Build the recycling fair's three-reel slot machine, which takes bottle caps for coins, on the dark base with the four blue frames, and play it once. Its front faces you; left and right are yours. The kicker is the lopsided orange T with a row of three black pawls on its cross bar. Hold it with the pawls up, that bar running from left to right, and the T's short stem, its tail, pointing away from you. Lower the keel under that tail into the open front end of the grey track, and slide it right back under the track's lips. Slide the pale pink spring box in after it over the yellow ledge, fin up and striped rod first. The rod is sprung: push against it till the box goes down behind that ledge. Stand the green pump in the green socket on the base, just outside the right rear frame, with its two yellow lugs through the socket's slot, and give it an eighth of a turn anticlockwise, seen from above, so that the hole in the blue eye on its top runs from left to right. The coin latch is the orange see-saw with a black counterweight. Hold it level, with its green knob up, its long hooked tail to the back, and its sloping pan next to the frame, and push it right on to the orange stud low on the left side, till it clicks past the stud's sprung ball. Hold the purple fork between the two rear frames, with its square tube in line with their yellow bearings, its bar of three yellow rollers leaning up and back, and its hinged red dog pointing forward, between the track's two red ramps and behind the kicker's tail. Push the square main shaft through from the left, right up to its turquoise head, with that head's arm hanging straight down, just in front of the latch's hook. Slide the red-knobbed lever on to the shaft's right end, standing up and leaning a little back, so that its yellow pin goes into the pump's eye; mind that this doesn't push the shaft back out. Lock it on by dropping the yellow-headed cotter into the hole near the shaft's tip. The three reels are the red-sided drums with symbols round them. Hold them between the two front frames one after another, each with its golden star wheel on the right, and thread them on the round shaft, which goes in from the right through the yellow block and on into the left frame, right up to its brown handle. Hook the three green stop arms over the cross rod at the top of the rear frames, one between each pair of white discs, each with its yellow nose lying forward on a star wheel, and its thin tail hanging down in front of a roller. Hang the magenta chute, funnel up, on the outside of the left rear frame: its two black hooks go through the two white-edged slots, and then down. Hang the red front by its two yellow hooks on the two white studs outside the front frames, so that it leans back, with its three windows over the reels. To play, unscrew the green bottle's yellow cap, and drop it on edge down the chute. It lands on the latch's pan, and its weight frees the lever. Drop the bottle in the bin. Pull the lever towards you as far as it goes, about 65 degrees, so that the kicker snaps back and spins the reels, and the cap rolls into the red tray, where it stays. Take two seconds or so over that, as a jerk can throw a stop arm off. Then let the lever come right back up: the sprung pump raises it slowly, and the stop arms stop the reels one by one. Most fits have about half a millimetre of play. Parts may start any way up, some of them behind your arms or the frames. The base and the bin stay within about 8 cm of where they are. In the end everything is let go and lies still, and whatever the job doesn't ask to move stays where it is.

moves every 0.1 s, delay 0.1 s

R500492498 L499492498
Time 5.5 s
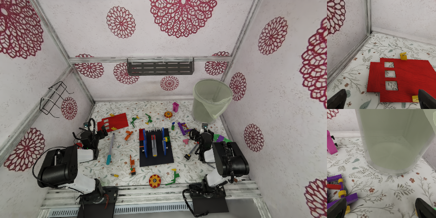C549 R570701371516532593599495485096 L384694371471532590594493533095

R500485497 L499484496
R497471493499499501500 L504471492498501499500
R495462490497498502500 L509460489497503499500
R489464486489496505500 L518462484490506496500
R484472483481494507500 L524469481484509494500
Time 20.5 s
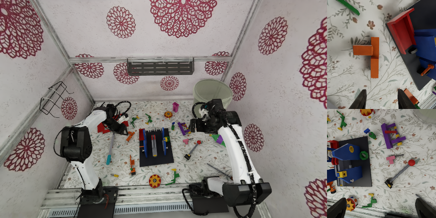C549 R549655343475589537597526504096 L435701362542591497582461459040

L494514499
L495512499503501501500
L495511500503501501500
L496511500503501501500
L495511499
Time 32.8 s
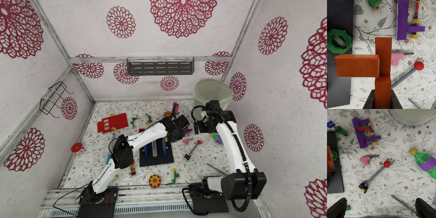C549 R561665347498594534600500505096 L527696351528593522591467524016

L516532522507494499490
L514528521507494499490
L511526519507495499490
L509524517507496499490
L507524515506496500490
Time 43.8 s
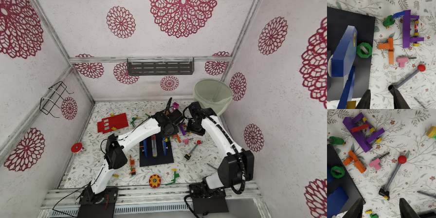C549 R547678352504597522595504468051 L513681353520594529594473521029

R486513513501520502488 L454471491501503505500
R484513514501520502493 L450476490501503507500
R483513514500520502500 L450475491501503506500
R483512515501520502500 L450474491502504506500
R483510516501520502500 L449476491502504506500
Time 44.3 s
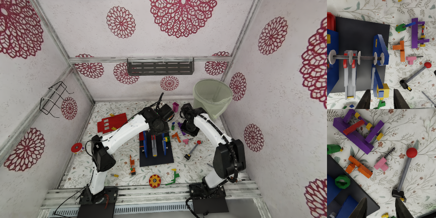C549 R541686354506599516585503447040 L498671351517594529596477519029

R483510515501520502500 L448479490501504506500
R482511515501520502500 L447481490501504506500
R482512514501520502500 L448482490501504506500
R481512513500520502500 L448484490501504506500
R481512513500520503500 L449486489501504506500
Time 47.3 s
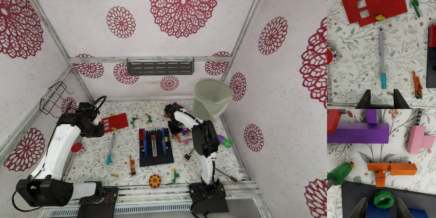C549 R520704366505600502531501405040 L410666342498596529600501505029

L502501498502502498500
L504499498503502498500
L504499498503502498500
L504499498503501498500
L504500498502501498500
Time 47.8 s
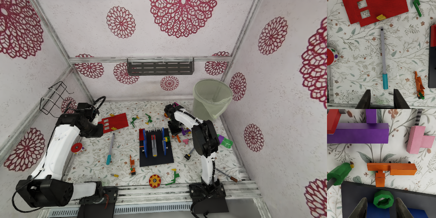C549 R520704366505600502531501405040 L409666342498595530600501504029

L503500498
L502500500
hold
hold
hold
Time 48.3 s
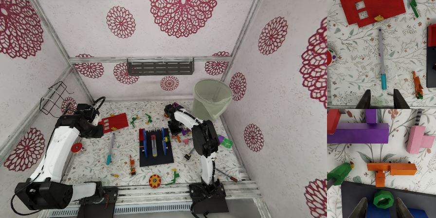C549 R520704366505600502531501405040 L410666342500595531600499503029

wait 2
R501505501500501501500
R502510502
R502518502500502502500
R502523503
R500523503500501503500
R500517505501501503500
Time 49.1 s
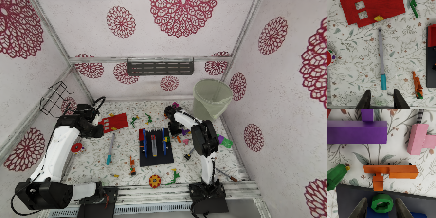C549 R520708365504600501531500405040 L410666342500595531600499503029

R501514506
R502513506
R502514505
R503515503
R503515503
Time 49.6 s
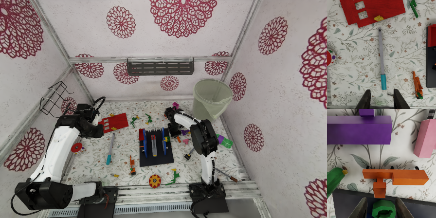C549 R519711366502600502531501405040 L410666342500595531600499503029

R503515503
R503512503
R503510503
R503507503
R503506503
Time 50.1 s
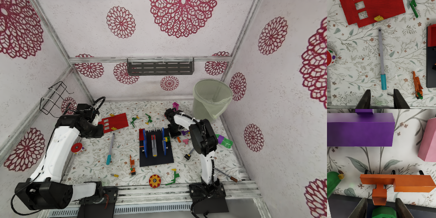C549 R519714366502600502531502405040 L410666342500595531600499503029

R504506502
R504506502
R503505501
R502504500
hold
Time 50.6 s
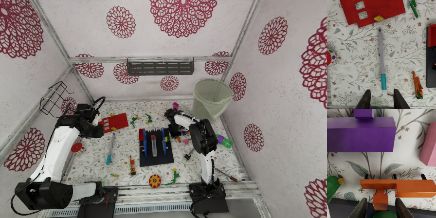C549 R520715367502600502530502404040 L410666342500595531600499503029

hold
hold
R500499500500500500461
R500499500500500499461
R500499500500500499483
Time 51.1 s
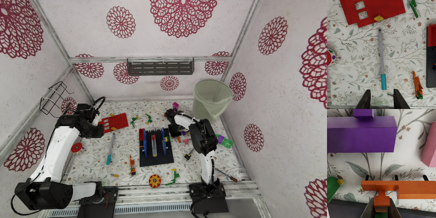C549 R520716367501600502530502404017 L410666342500595531600499503029

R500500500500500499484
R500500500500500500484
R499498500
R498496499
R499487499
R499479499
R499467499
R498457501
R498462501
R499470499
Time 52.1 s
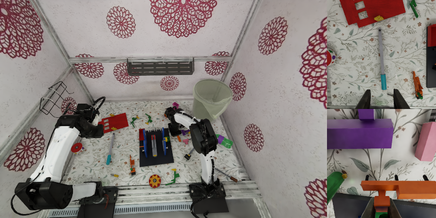C549 R520711367502600501530500404017 L410666342500595531600499503029

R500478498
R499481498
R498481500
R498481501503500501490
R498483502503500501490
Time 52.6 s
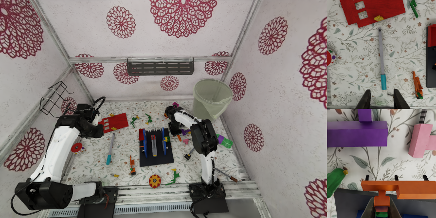C549 R520708366503600500529499404017 L410666342500595531600499503029

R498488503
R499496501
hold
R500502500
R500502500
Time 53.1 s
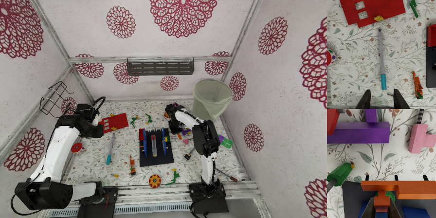C549 R520704367502600502529501404017 L410666342500595531600499503029

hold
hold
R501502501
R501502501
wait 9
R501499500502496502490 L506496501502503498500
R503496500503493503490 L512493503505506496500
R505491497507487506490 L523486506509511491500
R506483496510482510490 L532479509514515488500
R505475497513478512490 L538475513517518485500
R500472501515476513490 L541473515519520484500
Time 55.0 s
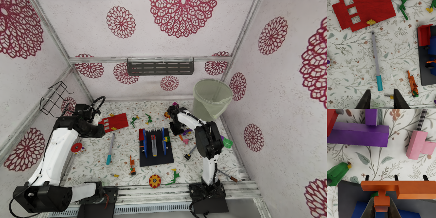C549 R523702365496600507540508409017 L415662343510592538599492493029

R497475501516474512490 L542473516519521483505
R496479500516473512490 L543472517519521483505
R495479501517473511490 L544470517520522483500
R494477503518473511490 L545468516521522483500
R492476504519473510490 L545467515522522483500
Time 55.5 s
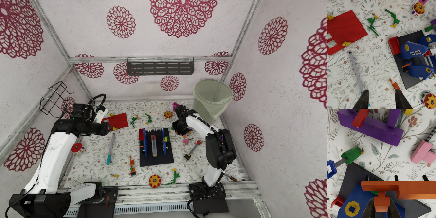C549 R525695363481596519561526425017 L428655347535580549593478470034

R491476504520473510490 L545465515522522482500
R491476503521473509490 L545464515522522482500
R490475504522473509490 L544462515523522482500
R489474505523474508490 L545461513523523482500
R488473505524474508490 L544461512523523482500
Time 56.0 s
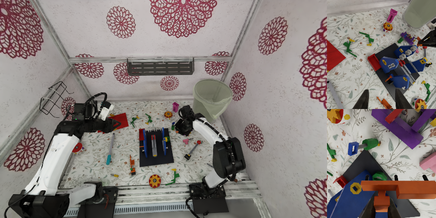C549 R525689362467590529575544451017 L441647351559561553579471446034

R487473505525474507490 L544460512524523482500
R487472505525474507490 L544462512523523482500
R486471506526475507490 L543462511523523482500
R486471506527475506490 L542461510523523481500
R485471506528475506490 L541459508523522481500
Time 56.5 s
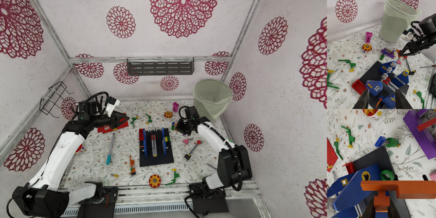C549 R523684362455582536581554478017 L453639355577540549561472426034

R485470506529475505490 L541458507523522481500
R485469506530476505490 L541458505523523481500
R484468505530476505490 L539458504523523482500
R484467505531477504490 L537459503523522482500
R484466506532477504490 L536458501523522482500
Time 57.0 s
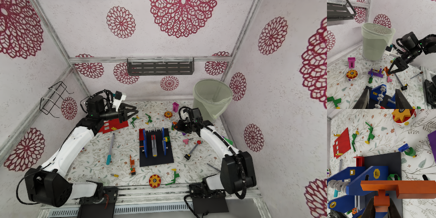C549 R521679362443570542580558511017 L467631361592515535538479410034

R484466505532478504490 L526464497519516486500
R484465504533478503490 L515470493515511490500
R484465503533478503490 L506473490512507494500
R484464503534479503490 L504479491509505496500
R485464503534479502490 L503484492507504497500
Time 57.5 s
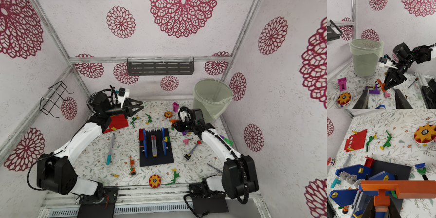C549 R517674363433558546574552543017 L474625363597500524524488404034

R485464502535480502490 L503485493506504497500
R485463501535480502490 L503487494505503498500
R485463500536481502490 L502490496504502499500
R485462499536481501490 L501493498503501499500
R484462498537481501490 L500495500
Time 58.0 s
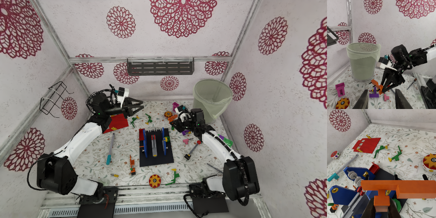C549 R514668364424544547563536569017 L475622361598497521520492402034

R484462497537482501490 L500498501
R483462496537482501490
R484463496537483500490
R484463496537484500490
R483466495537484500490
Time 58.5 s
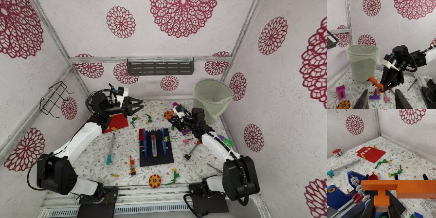C549 R510660366416528547551507586017 L475621361598496520520494402034

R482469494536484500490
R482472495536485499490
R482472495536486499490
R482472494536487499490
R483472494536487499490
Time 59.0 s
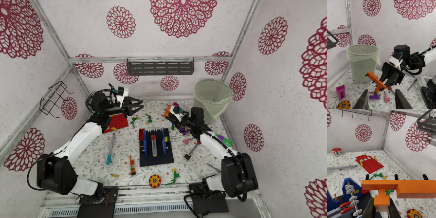C549 R506654367411515544540479589017 L475621361598496520520494402034

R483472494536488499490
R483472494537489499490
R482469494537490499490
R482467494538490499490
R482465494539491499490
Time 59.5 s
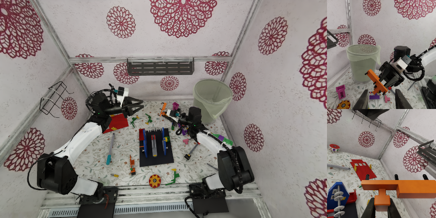C549 R500650368407504537530448580017 L475621361598496520520493402034

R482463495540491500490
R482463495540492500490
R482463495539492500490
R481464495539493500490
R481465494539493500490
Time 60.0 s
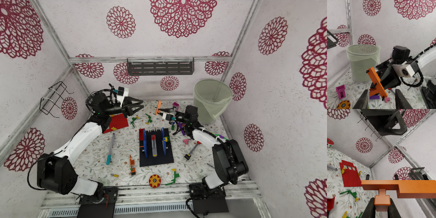C549 R494644369405495530523425562017 L475621361598496520520493402034

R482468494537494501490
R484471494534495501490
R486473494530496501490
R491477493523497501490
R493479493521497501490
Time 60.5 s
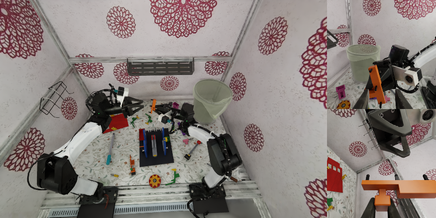C549 R487638370403487521520409535017 L475621361598496520520493402034

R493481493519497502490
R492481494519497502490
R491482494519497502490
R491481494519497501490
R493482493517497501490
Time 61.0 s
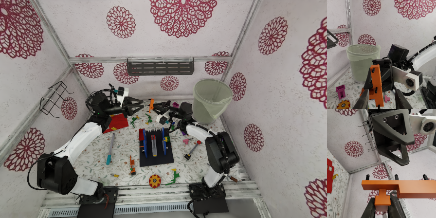C549 R484635371403484518520405523017 L475621361598496520520493402034

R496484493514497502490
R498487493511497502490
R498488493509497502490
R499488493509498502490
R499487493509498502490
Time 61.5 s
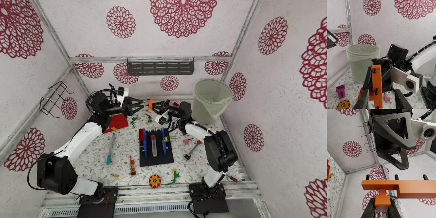C549 R483634371403483517520404518017 L475621361598496520520493402034

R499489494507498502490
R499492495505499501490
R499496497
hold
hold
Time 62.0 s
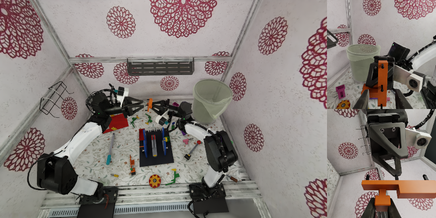C549 R483631369403481514521403511017 L475621361598496520520493402034

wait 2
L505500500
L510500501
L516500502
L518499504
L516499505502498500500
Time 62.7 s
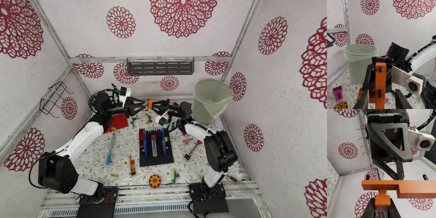C549 R483631369403481514521403511017 L478621361598496518518492402034

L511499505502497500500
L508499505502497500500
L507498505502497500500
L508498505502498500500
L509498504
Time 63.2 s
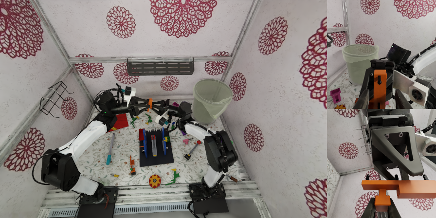C549 R483632369403481514521403512017 L483621362598497519518492402034

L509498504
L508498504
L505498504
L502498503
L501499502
